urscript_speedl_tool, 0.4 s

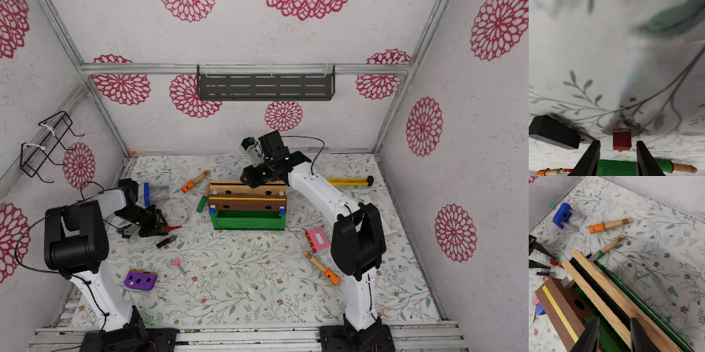R -63 671 554, -61 70 38, 70 25 67, 30. L -371 860 467, 38 92 12, -28 -1 96, 35. Camera 881, -1 77 64, 100 1 0

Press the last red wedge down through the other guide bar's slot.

speedl(in_tool([0.000, 0.000, 0.000, 0.00, 0.00, 0.00]), a=5) # right
rq_move(171) # right
speedl(in_tool([0.002, 0.001, -0.001, 0.00, 0.00, 0.00]), a=5) # left
rq_move(155) # left
